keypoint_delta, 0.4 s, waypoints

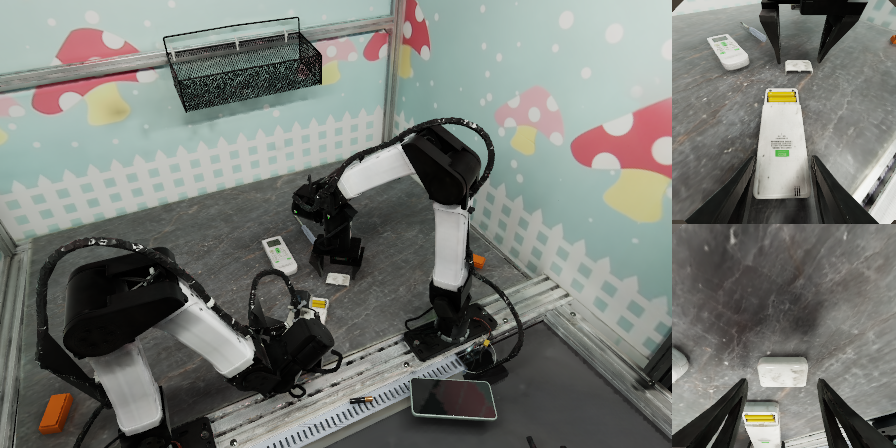R -1 727 721, 1 100 -1, 98 -1 -17, 71. L -67 734 545, 17 55 82, 98 -1 -19, 53. Camera 759, -1 63 78, 100 1 0

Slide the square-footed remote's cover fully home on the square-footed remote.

R500500500496500501504500499 L497506498506509494484504498
